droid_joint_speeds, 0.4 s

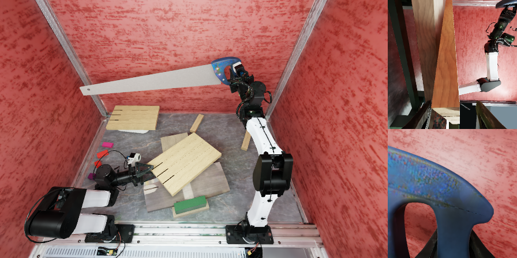R joints 2 107 97 28 -15 -18, 566 -240 469, 91 29 31, 16 -91 39, 28. L joints -4 79 7 71 68 -91, 227 132 164, 31 -95 -1, 3 0 100, 52. Camera -124 -61 885, 64 0 -77, 1 -100 0

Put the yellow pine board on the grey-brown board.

[0.00, 0.00, 0.00, 0.00, 0.00, 0.00, 1.00, 0.00, -0.01, 0.00, 0.00, 0.00, 0.00, 0.41]
